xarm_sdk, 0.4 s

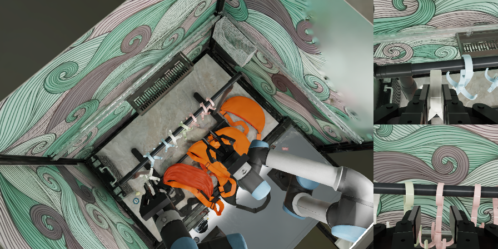R 489 -33 678, 100 0 1, 0 -100 3, 30. L 510 251 760, 73 -7 -68, -11 -99 -2, 12. Camera 470 107 1645, 12 -11 -99, -69 -72 0
right.set_servo_cartesian([489.3, -32.7, 677.7, 65.0, -88.0, 115.1])
right.set_gripper_position(302)
left.set_servo_cartesian([509.7, 251.2, 759.5, -178.7, -47.0, -7.4])
left.set_gripper_position(123)

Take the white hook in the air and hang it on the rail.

right.set_servo_cartesian([491.2, -31.5, 675.7, 129.3, -89.6, 49.8])
right.set_gripper_position(300)
left.set_servo_cartesian([520.7, 247.9, 747.6, -179.2, -47.7, -1.4])
left.set_gripper_position(1)
